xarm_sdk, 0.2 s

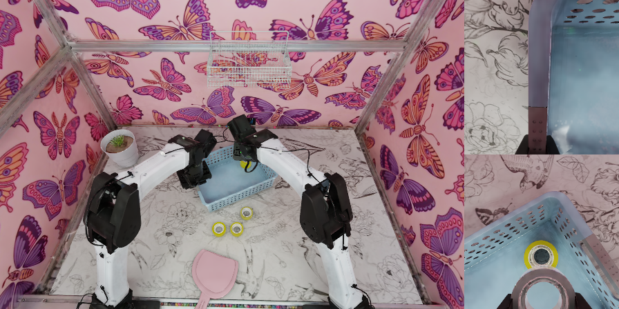R 499 -51 123, 57 -1 -82, -7 -100 -3, 45. L 391 135 80, 18 9 -98, 45 -89 0, 12. Camera -52 -13 815, 62 2 -79, 2 -100 -1
right.set_servo_cartesian([499.3, -51.2, 123.3, -177.7, -34.5, -5.4])
right.set_gripper_position(411)
left.set_servo_cartesian([391.1, 135.5, 79.9, -179.8, -11.4, 26.8])
left.set_gripper_position(112)

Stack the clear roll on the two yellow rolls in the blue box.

right.set_servo_cartesian([500.1, -49.8, 119.8, -178.5, -34.5, -5.6])
right.set_gripper_position(278)
left.set_servo_cartesian([391.0, 135.5, 79.7, -179.8, -11.4, 26.8])
left.set_gripper_position(0)
